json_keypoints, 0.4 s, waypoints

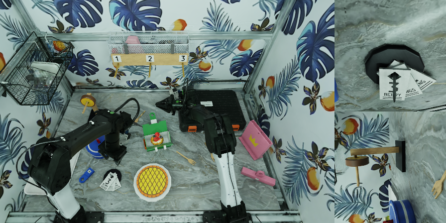R 541 -13 122, 22 95 -22, -4 -21 -98, 12. L 232 184 108, -23 16 -96, -46 -88 -4, 57. Camera -127 -58 898, 63 0 -78, -1 -100 0
{"right": {"points": [514.4, -127.2, 148.6, 541.3, -9.6, 138.2, 539.9, -16.5, 106.7]}, "left": {"points": [259.1, 164.6, 223.0, 214.2, 149.9, 106.2, 249.9, 217.9, 109.2]}}

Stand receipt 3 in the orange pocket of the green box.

{"right": {"points": [514.4, -127.2, 148.7, 541.5, -9.6, 138.2, 540.1, -16.5, 106.9]}, "left": {"points": [233.6, 191.0, 220.7, 176.4, 171.2, 110.4, 215.6, 235.5, 104.4]}}
